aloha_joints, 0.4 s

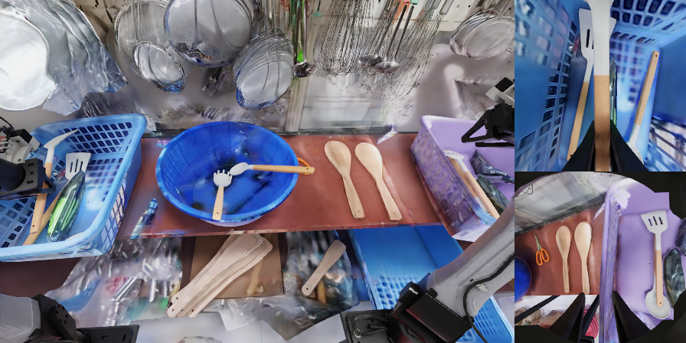R joints -47 113 118 -84 -27 -35, 334 -555 213, 45 20 -87, -11 -96 -27, 40. L joints 31 87 62 -44 14 16, 309 454 102, 41 -3 -91, 19 -98 11, 16. Camera -69 -5 558, 67 -6 -74, -6 -100 3
[0.543, 1.519, 1.087, -0.770, 0.252, 0.279, 0.17, -0.822, 1.977, 2.061, -1.465, -0.466, -0.603, 0.43]

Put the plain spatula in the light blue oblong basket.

[0.558, 1.524, 0.837, -0.382, 0.062, 0.566, 0.00, -0.913, 2.305, 2.247, -1.182, -0.291, -0.773, 0.43]
